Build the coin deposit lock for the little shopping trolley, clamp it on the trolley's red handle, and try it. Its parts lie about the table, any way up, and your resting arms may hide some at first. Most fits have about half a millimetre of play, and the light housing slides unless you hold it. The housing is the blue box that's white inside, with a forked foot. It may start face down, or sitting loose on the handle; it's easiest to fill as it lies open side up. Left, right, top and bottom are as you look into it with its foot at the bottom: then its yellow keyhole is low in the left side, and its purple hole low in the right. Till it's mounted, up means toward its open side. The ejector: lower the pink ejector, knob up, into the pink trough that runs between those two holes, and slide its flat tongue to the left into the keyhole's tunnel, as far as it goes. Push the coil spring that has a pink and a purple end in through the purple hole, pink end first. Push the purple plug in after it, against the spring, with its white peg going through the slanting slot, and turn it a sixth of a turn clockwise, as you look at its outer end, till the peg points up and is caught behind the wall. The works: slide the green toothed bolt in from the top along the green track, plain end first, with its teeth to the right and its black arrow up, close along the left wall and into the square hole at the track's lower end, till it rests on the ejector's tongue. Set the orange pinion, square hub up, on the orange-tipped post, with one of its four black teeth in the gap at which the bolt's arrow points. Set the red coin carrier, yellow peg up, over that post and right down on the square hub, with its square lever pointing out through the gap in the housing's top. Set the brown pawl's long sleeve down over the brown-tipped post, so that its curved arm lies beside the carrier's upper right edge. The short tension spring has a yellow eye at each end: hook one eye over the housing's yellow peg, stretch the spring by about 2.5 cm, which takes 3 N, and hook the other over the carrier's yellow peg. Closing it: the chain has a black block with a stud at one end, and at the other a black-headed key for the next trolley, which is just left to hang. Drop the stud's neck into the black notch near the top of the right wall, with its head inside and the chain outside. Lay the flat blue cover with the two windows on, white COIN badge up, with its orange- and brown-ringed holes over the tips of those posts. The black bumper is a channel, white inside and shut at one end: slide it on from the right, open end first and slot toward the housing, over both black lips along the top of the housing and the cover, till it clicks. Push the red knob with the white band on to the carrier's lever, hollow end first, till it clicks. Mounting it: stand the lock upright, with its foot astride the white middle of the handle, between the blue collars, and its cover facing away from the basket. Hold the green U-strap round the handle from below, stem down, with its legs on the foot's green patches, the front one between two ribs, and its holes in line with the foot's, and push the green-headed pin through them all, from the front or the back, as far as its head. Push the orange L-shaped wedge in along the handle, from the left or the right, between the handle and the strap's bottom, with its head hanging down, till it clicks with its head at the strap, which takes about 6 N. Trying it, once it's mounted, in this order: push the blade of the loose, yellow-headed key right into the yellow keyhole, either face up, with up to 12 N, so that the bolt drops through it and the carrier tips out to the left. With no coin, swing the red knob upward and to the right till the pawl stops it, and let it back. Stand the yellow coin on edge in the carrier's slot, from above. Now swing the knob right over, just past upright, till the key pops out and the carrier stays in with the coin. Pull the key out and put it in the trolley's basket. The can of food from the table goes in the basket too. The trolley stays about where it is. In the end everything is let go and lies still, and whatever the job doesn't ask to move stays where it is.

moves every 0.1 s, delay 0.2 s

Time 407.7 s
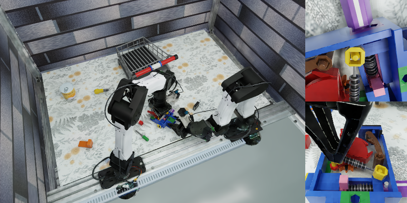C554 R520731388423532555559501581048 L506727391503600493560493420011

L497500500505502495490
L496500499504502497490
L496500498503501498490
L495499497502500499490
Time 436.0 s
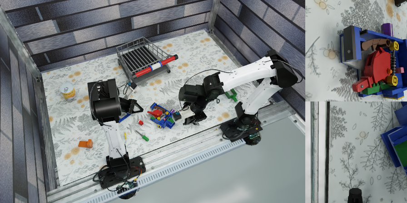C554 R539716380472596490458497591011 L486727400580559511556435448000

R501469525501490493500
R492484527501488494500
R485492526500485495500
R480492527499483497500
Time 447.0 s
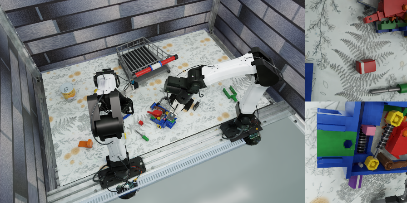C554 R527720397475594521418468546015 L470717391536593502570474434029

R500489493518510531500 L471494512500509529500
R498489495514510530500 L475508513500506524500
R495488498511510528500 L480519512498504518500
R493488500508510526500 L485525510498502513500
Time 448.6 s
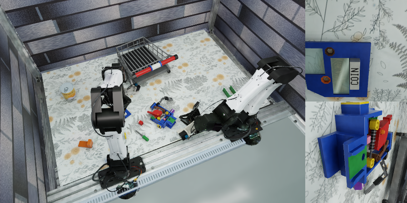C554 R531724388432553551461415537015 L460722398500600500567500426028

R498493503499504508500
R499494503500503507500
R499495502500502506500
R499496501500502504500
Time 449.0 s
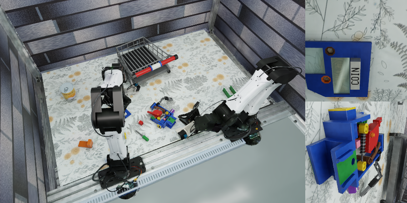C554 R530722388430550552467414538015 L460722398500600500567500426028

R498497500
R499498500
hold
hold
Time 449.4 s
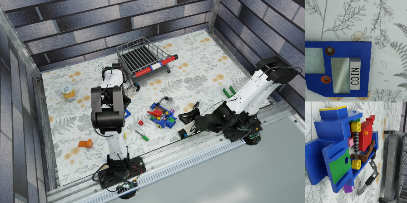C554 R530721388429547553471412538015 L460722398500600500567500426028

hold
L501510503501500500500
L501518505502500500500
L501520506
L501518507
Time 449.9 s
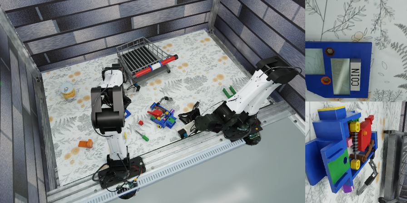C554 R530721388429547553471412538015 L460725398500600500567500426028

L501514508503500500500
L501512506
L501510504
L501508503
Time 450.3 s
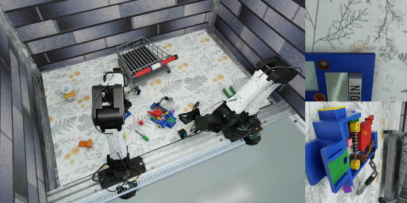C554 R530721388429547553471412538015 L460730398500600500566500425028

L501508501501500500500
L501508500500500500500
L501509499
L500507500499500500500
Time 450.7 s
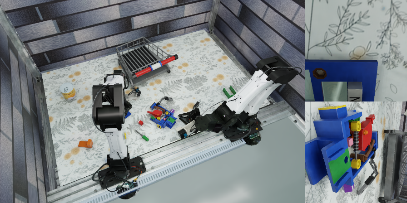C554 R530722388430547553471412538015 L461733398500600500566500425028

L500504501
L500501502
L500499502
L500499502
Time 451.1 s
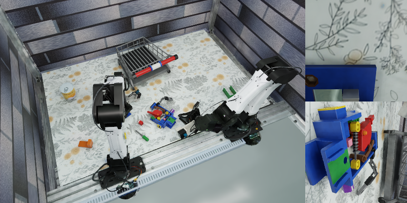C554 R530721388430547553471412538015 L461735397500600499566499425028

L500499502
L500499502
L500499502
L500499502
hold
L500499501
L500499501
L500499501
hold
hold
L500499501
hold
L500499501
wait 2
L500499501500499500479
L500499501500499500479
L500499500500500500489
hold
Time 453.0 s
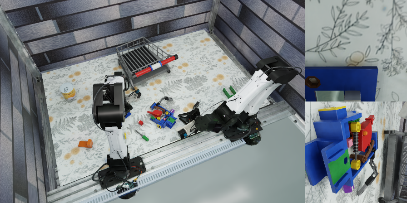C554 R530721388430547553471412538015 L461735398500600500566500425011

hold
hold
L500500499500500500505
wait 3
L501482499
L503463499
L521452500500497500500
L538450500501495500500
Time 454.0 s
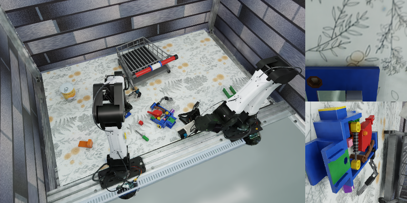C554 R530721388430547553471412538015 L461732398500600498566499425011

L548464494499494500500
L545477489497492500500
L539483489497489500500
L538485491498489500500
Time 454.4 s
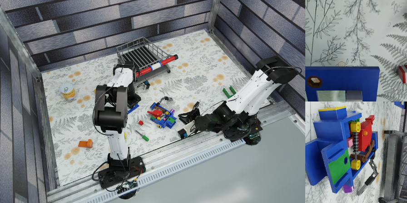C554 R530721388430547553471412538015 L475720400500600501565501424011

L539486494499489500500
L540489494499489500500
L540493493499489500500
L540497492498489500500
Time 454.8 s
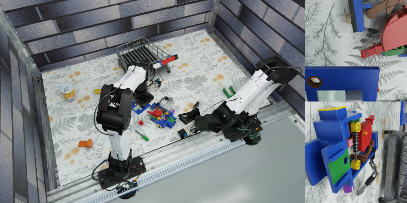C554 R530721388430547553471412538015 L489715398501600502570501428011

L540499492498489500500
L538503492499490500500
L535505492499490500500
L530507493499491500500
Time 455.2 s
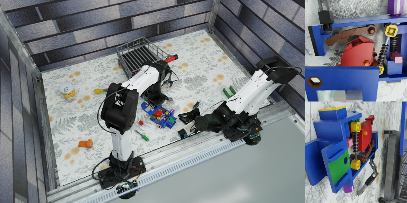C554 R530721388430547553471412538015 L503714395501600501574500432011

L525506497500491500500
L519505500500493499500
L512508503501494499500
L507510505501496499500
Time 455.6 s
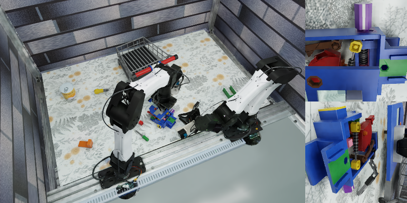C554 R530721388430547553471412538015 L511716391499600499577500436011

L505512505501497499500
L504514503
L503516501
L502517499
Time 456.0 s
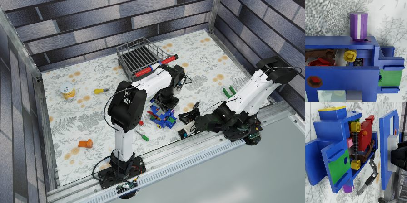C554 R530721388430547553471412538015 L513717392501600501579500438011

L502517499
L501514500
L501511501
L501508501
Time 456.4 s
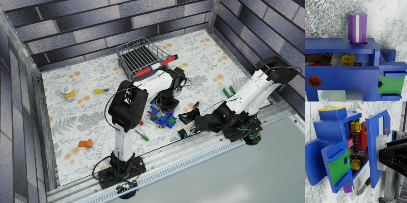C554 R530721388430547553471412538015 L513720392500600500579500439011

L500508500
L499508499
L499508499
L499506499
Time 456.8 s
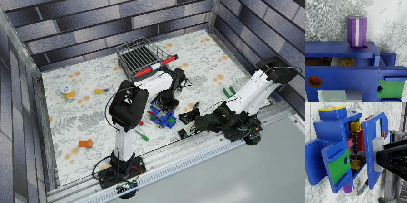C554 R530721388430547553471412538015 L514721392501600501579500439011

L500503500
hold
hold
hold
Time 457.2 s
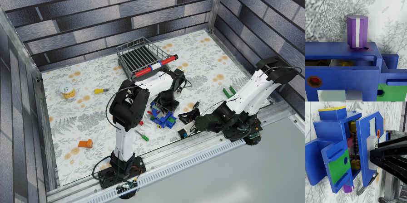C554 R530721388430547553471412538015 L514722392500600500579500439011

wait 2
L500503499
L500505500
L500507499
L500508499
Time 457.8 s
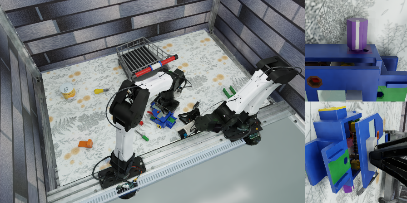C554 R530721388430547553471412538015 L514723392500600500579500439011

L500506500
L501503501
L502500502
L501500502
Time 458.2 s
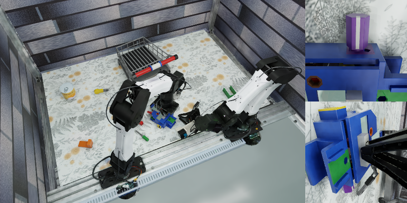C554 R530721388430547553471412538015 L513725391500600499579500439011

L501500501
hold
hold
hold
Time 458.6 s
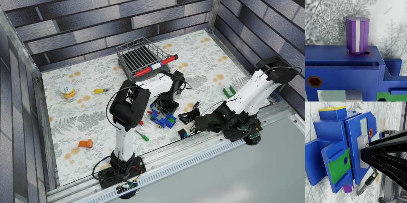C554 R530721388430547553471412538015 L514725392500600500579500439011

L501501501
L501503501
L501505501
L500505500
L500504499
L500502500
hold
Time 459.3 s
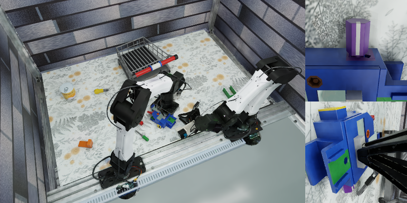C554 R530721388430547553471412538015 L514727392500600500579500439011

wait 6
L500500500
hold
hold
hold
L500500500500500500514
L500500500500500500506
hold
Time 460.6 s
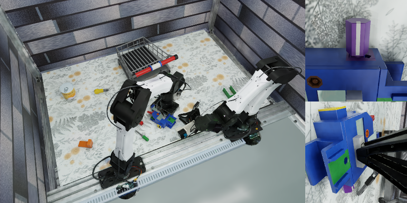C554 R530721388430547553471412538015 L514727392500600500579500439014

hold
hold
L501499501
hold
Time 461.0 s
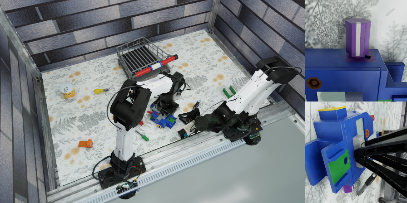C554 R530721388430547553471412538015 L514727392501600500579500439017

L501499501
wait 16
R511501504501500493516 L500493500
R523501508501500486516 L500486500
R529501513501500480509 L495478498
R531502517500500476500 L488474493
R530507519499500473500 L475486486
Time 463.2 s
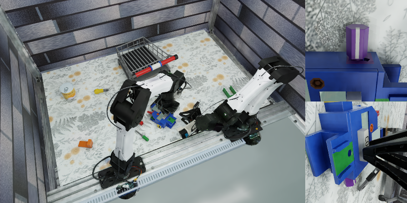C554 R533720389433552553464415538031 L515724394501600502579500439017

R531509521498500472500 L464497482
R526509515498498476500 L465503483
R526507514497497476500 L476504489
R527505515495497475500 L491500497
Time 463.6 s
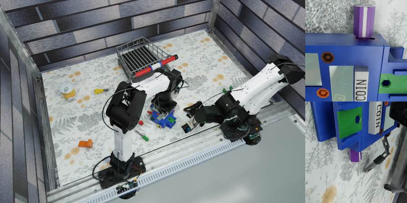C554 R539720395447566553448425541031 L507723389500600499580500440017

R528502518492497474500 L496498499
R529500517489497474500 L495498498
R531500515487495474500 L495498497
R531500512485494474500 L495498497
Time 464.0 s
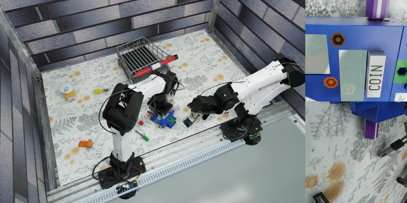C554 R545719402462578549436439547031 L506723389500600500580500440017

R531499510482494475500 L495498497
R530499508480494476500 L497498499
R529498505478494478500 L498499499
R528497503476494479500
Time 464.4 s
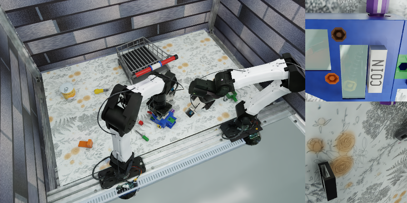C554 R550717409479590538427460555031 L505723388501600500579500439017

R524494500474495482500
R520493498474495485500
R517495493478495489500
R513503489483495492500
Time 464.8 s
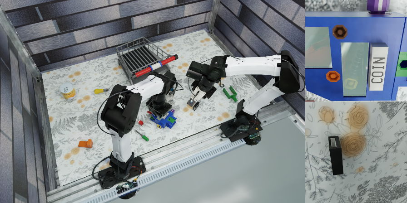C554 R554714416493598520424482562031 L505723388501600500579500439017

R511508486486495493500
R508511488489497495500
R506510491491498496500
R505510493492499497500
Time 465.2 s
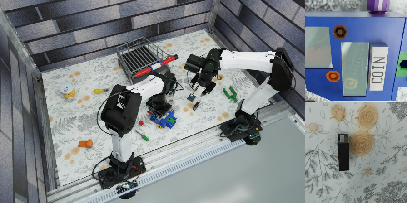C554 R555715415498600509422493562031 L505723388501600500579500439017

R504511494492499497500
R504511495492499497500
R505508494493499497500
R505505493494499498500
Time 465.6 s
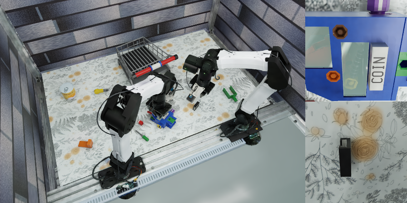C554 R555717416499600505422496562031 L505723388501600500579500439017

R506503492495499498500
R506503492495499498500
R507503493496499498500
R507503492496499497500
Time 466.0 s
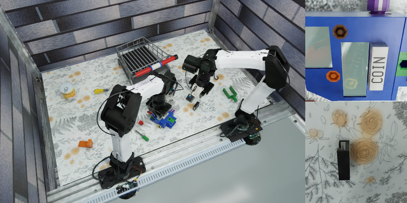C554 R554718416498600504422496562031 L505723388501600500579500439017

R507503493496499497500
R507503494496499497500
R506503495497499497500
R505502497
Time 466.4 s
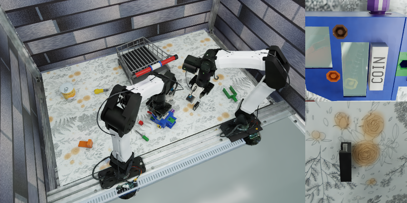C554 R555718415499600502421498561031 L505723388501600500579500439017

R503502498
R502501499
hold
hold
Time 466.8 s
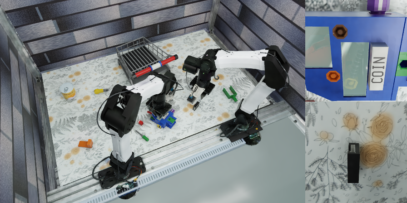C554 R556718414501600500421501561031 L505723388501600500579500439017

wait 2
R497510502501501502500
R494518503501501503500
R493518504502501503500
R491516505502501504500
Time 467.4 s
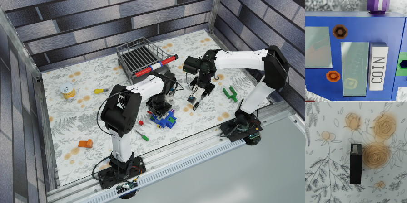C554 R557721413502600499421502561031 L505723388501600500579500439017

R491513506502501504500
R493513505502501504500
R493511504502501503500
R494509503501501503500
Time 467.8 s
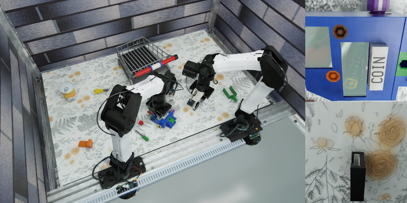C554 R557726414502600499421502561031 L505723388501600500579500439017

R495508503
R497508502501501501500
R498508501
R497507502
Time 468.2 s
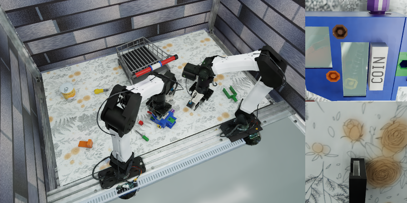C554 R557729414501600499421502561031 L505723388501600500579500439017

R497504502
R496502503
R495500503
R496500503
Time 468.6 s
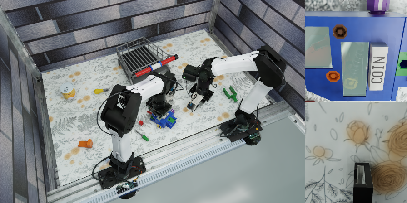C554 R557731413502600499421502561031 L505723388501600500579500439017

R496500502
R496500502
R497500502
R498500502
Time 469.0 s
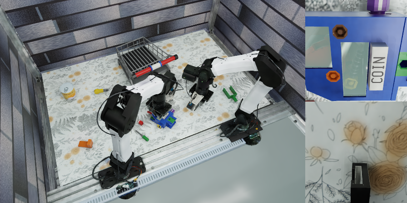C554 R557731414501600500421501561031 L505723388501600500579500439017

hold
hold
hold
hold
